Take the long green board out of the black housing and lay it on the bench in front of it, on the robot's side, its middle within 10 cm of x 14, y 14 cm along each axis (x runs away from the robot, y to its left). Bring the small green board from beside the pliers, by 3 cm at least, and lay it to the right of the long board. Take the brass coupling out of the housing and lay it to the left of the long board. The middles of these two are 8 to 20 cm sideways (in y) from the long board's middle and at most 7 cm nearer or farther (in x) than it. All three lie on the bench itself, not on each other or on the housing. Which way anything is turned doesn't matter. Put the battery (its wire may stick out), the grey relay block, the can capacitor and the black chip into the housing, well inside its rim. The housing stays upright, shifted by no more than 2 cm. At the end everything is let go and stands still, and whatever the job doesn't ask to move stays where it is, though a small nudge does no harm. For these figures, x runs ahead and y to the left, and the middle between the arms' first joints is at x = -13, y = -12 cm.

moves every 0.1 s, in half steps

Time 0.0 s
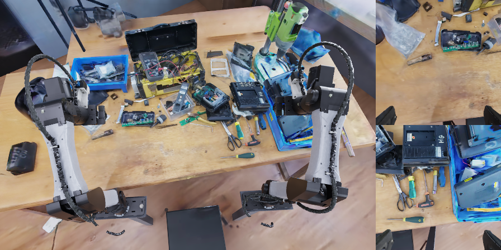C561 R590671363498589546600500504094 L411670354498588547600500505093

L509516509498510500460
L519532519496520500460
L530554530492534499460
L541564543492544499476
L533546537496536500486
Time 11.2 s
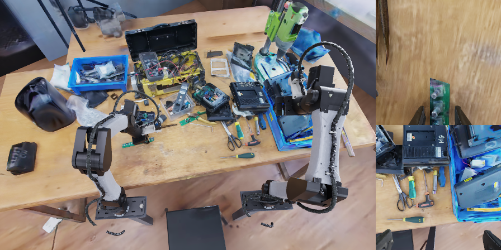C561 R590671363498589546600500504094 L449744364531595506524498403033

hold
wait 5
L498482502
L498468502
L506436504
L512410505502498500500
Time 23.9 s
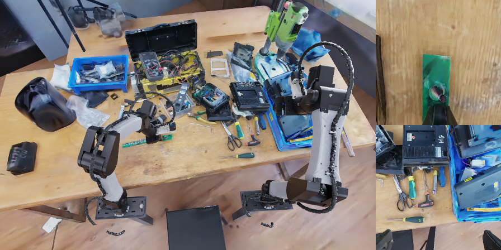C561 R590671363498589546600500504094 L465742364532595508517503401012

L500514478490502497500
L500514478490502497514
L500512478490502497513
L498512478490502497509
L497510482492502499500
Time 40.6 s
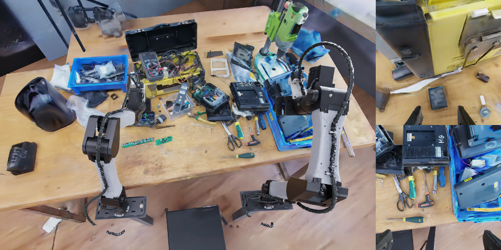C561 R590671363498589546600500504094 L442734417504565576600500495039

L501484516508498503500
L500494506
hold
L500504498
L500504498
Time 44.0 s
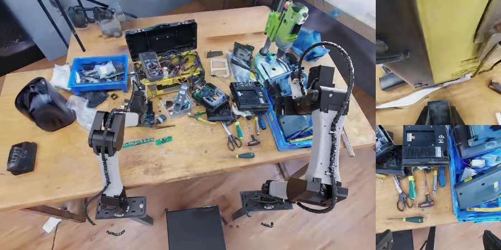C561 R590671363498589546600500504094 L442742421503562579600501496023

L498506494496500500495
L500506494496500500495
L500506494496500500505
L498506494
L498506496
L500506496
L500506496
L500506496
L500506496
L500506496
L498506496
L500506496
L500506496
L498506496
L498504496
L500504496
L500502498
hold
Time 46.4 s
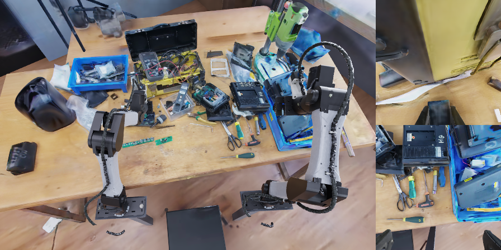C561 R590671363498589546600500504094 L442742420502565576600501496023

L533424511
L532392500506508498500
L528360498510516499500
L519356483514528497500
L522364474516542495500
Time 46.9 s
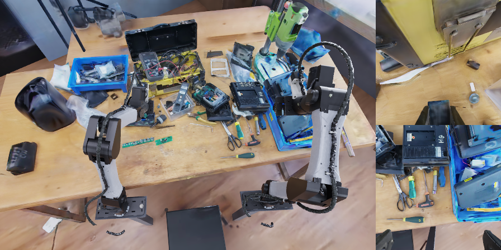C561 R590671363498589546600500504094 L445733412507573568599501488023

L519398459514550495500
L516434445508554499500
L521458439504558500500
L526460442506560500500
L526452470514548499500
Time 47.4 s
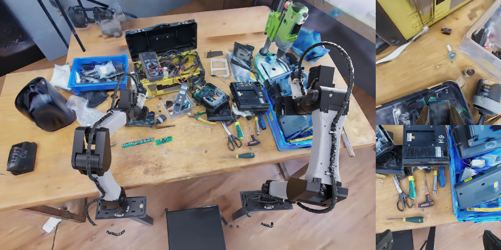C561 R590671363498589546600500504094 L445729397525580555592497461023

L523460482518542499500
L523470492520536498500
L519478491520532498500
L516472499522528498500
L515460513526524498500
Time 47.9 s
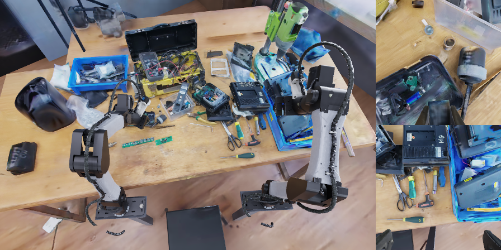C561 R590671363498589546600500504094 L447734388534583545584494446023

L514456525528518496500
L512458531530514496500
L512464533528510496500
L511464537530508496500
L511464543532508496500
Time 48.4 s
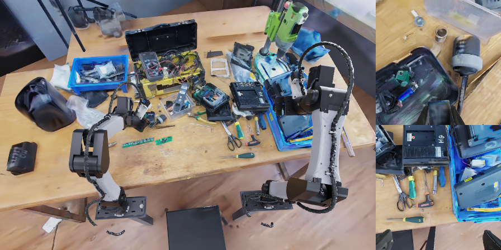C561 R590671363498589546600500504094 L447737385536583542582493442023

L511466543530508496500
L511462545530508496500
L511460547530506496500
L511460545528506496500
L509462543528506496500
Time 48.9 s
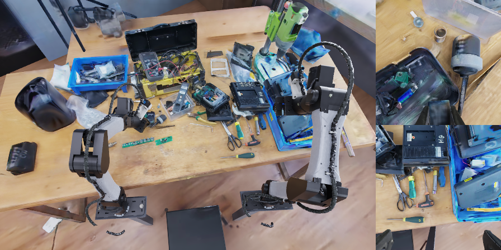C561 R590671363498589546600500504094 L447737385537582543581495441023

L509462543526506496500
L509462543526504496500
L509464541524504496500
L507468537522502498500
L506472531518502497500
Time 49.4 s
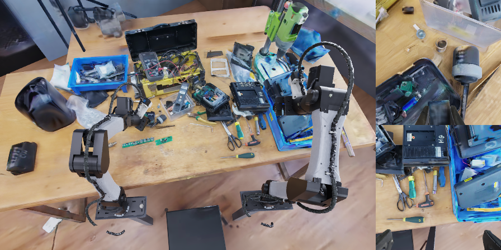C561 R590671363498589546600500504094 L448735389539579548580497440023

L502478522514500499500
L501484514510500499500
L501488508
L500492502
L500496500
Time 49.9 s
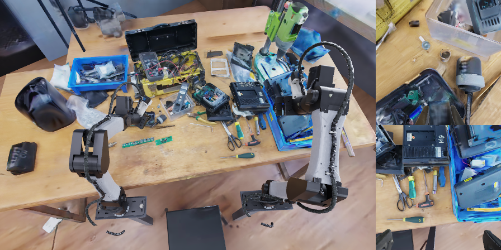C561 R590671363498589546600500504094 L448733391539576552579500439023

L500496498
hold
hold
hold
L500504496
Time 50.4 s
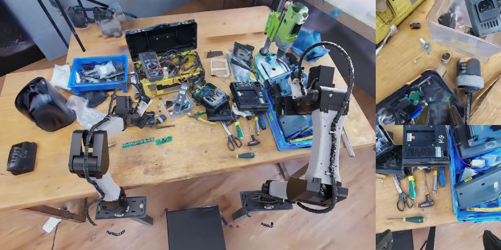C561 R590671363498589546600500504094 L448732391540575552579501439023

L500504496
L500504496
L498504496
L498504496
L500504496
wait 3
L498514500
L500524502
L500526504
L499526508
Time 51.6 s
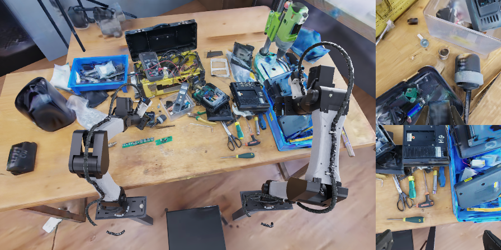C561 R590671363498589546600500504094 L448733390539576552579500439023

L499530510
L499536508
L499540508
L499540508
L499536510
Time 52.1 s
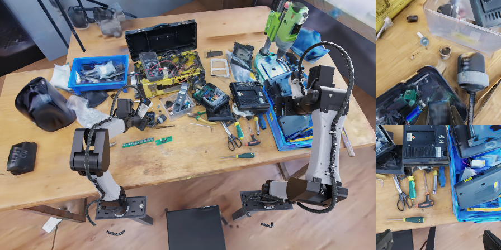C561 R590671363498589546600500504094 L448736391540575552579500439023

L499530508
L500526506
L500522506
L500522504
L500522504496500500514
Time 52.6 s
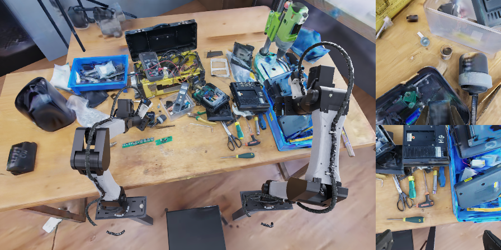C561 R590671363498589546600500504094 L448737391540575553579501439024

L500522504496500500508
L500520502
L500508504
L500498506
L500496506
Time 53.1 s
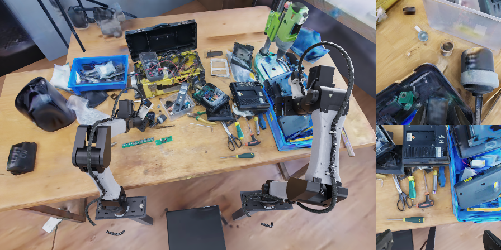C561 R590671363498589546600500504094 L448740391539576551579500439031

L500496504
L500496504
L500498502
L500498502
L500498502
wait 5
L498486504
L496470506
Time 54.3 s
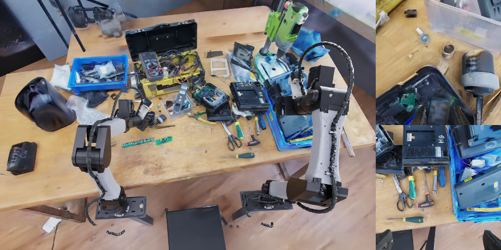C561 R590671363498589546600500504094 L448739392540576552580500439031

L497444508498504502500
L502424504496510504500
L512434507491524507495
L520450505487536509495
L524482502481546513500
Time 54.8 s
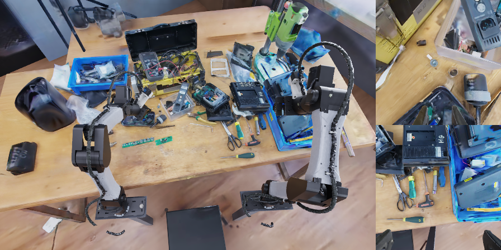C561 R590671363498589546600500504094 L449726400543576549574503432026

L525520490475546514500
L520542473473540514500
L518538467475536512500
L518522473481532511500
L519512483485530509500
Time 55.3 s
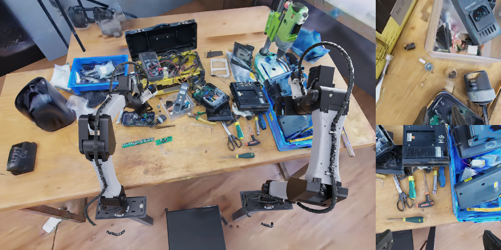C561 R590671363498589546600500504094 L451729403545583533559500419026

L521514484485530509500
L521518482485530509500
L521518482485530509500
L516516475485522507500
L512512475488516505500
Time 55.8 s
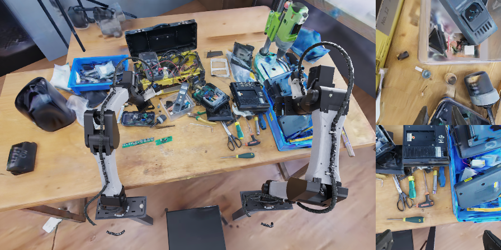C561 R590671363498589546600500504094 L454730405545586524547500412026

L508510471490510503500
L508508477492508501500
L508508479492506501500
L507508481494506502500
L507508484494504502500
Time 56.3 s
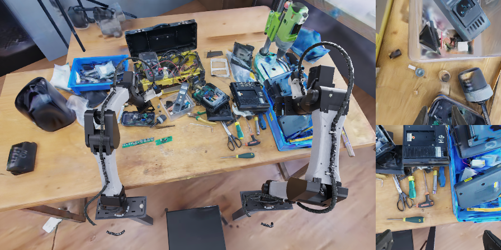C561 R590671363498589546600500504094 L454731403545587520545498411026

L505506488
L503504492
L500504496
hold
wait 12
L508512507
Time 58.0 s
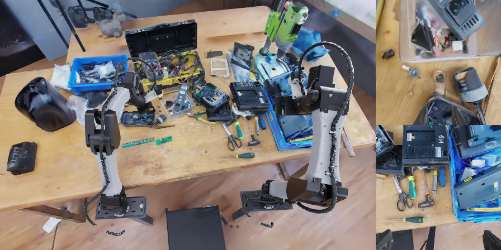C561 R590671363498589546600500504094 L455731401545587518544496410026

L515524511
L521534514
L523534516
L513522515
L509514515
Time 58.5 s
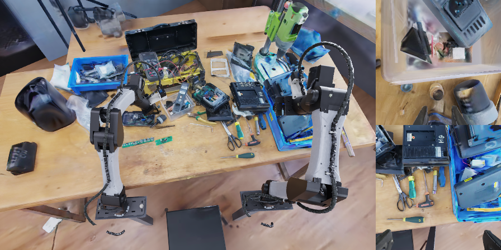C561 R590671363498589546600500504094 L459738402545588516542495410026

L507510515
L505506512
L505510510
L505510510
L505510510
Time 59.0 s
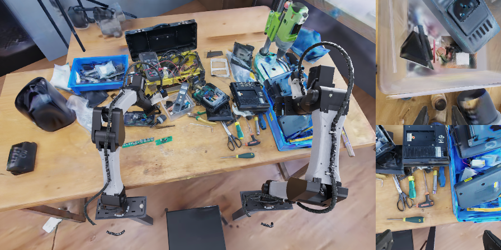C561 R590671363498589546600500504094 L461740404545587517543496410026

L507512511
L507510513
L505508512
L501504510
L499498510
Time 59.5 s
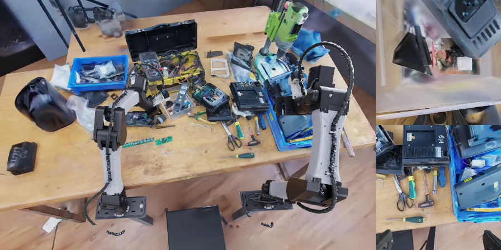C561 R590671363498589546600500504094 L462742404545588517543495410026

L499496510
L497496508
L497496508
L497496508
L500496506
L500496506
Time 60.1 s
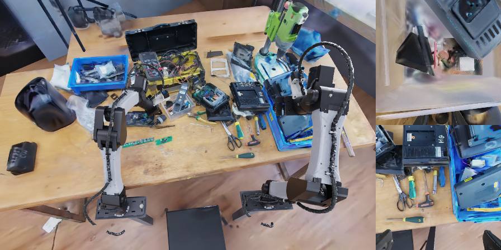C561 R590671363498589546600500504094 L462743404545588518544496410026

L500494506
L500494504
L500494504
L500496504
L500496504
L500496502
hold
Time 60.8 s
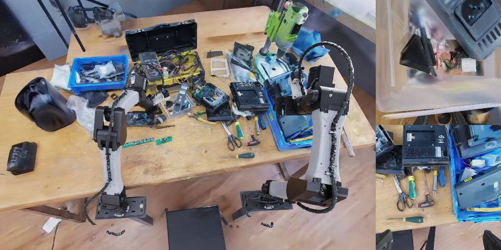C561 R590671363498589546600500504094 L462742405545588518544497410026

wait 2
L500500500500500500495
L500500500500500500495
L500500500500500500490
L500500500500500500490
L500500500500500500491
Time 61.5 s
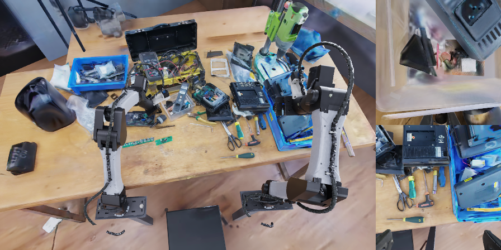C561 R590671363498589546600500504094 L462742405545588518544497410016

L500500500500500500492
L500500500500500500495
L500500500500500500495
L500500500500500500505
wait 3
L498490502
L494480502
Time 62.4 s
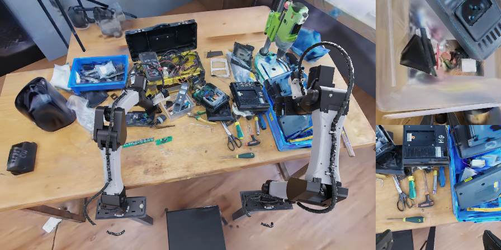C561 R590671363498589546600500504094 L462742405545588519544497410016

L490468501
L488462499
L486440497
L482418497
L467420482500518500500
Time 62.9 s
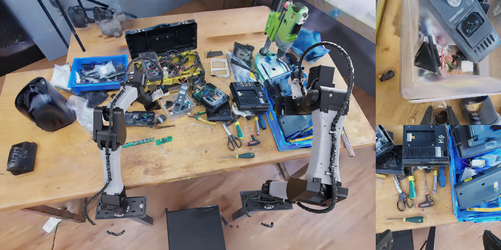C561 R590671363498589546600500504094 L461735407544588518544497410016

L457430463500534500500
L448452444498548502500
L449466434498556500500
L455476428498560498500
L459484427496564496500
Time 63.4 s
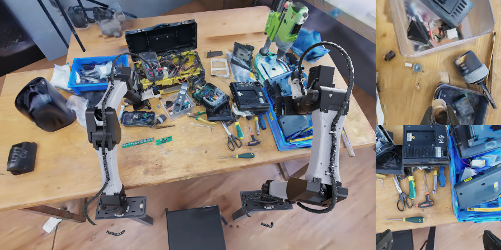C561 R590671363498589546600500504094 L450729401544589508520498402016

L463490429496556496500
L469496437496544494500
L474504440494534494500
L482506447492528493500
L491500455492520493500
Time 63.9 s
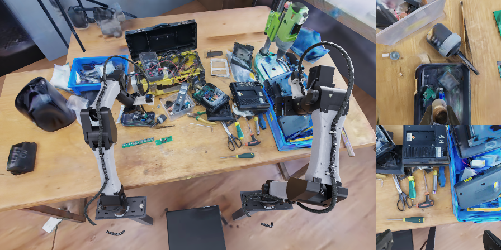C561 R590671363498589546600500504094 L443729394544590498498499400016

L497502464494512494500
L498508468494508494500
L498510470494504494500
L496506478498502494500
L495504482
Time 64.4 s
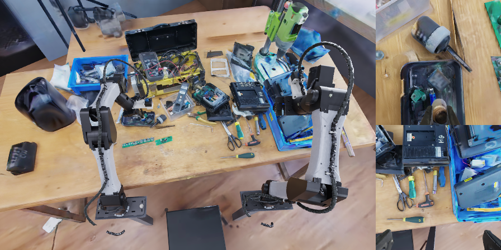C561 R590671363498589546600500504094 L442733391544589494495496400016

L497500484
L499492488
L501486488
L503484488
L503484486
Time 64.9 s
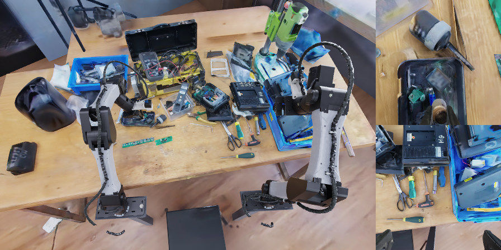C561 R590671363498589546600500504094 L442735391544589495495497400016

L503484484
L503484484498502494500
L503480486
L503478492
L503482492
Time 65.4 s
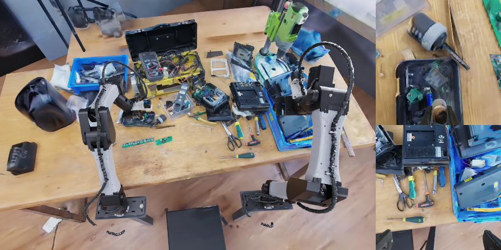C561 R590671363498589546600500504094 L441733390546589495494498400016

L503492492
L502500494
L500506496
L500504498
L500504500
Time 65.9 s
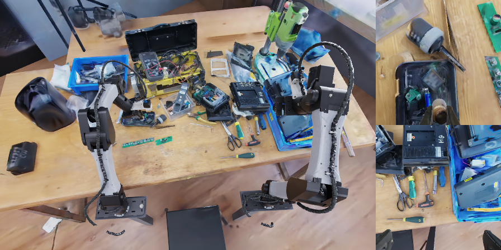C561 R590671363498589546600500504094 L442732389547588494494497400016

L500504500
L500504500
L500504500
L500504500
L500504500
L500504500
L500504500
L500504500
L500504500
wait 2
L500516500
L500526500
L500528502
L498526506
L497526508
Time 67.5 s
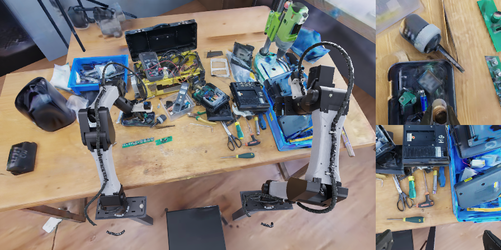C561 R590671363498589546600500504094 L442735388547588494494496400016

L499528508
L498530506
L498530506
L498534506
L498528506
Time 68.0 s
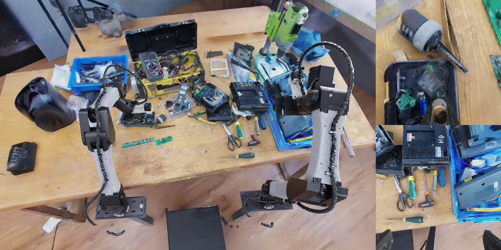C561 R590671363498589546600500504094 L442737388547588495494497400016

L498524506
L498518504
L498516504
L498516502498500502514
L500516502498500502508
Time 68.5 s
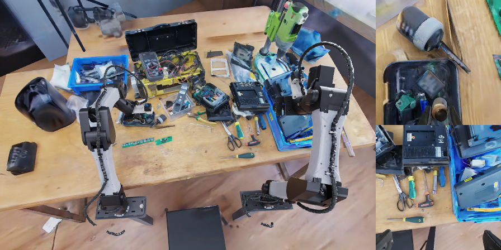C561 R590671363498589546600500504094 L442739388547588495494497400023

L498514502
L498510502
L498504502
hold
hold
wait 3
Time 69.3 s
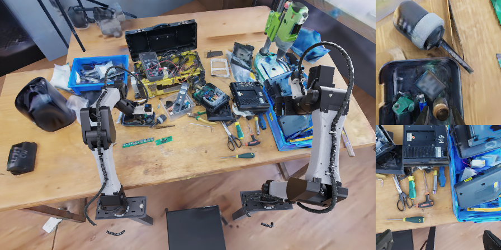C561 R590671363498589546600500504094 L442740389547588494494496400024

hold
L502484504
L506468506
L507434511500498498500
L507406509498494496500
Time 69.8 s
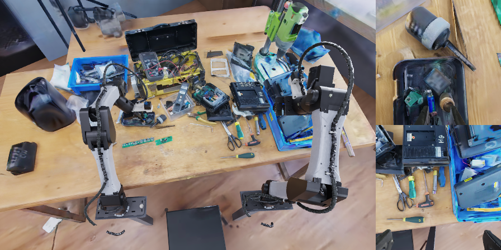C561 R590671363498589546600500504094 L441735391546589496494499400024

L517404517499482486500
L524412524498470476500
L532436530498460468500
L535446541503454462500
L532456551511452461500
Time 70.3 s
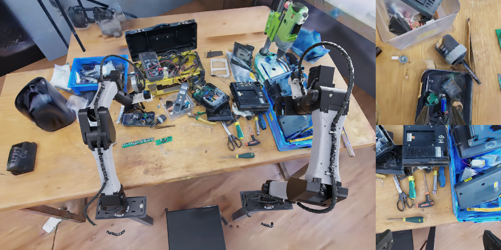C561 R590671363498589546600500504094 L445728397555584504512496401024

L530460554517450461500
L529454564523450462500
L531448574531450462500
L530450582535450462500
L532454587537452465500
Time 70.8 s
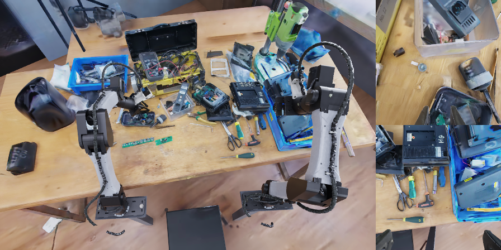C561 R590671363498589546600500504094 L448732403563573525542495410024

L529460592538456469500
L531460591538464473500
L530456582538472477500
L523456572536478481500
L516466559527484486500
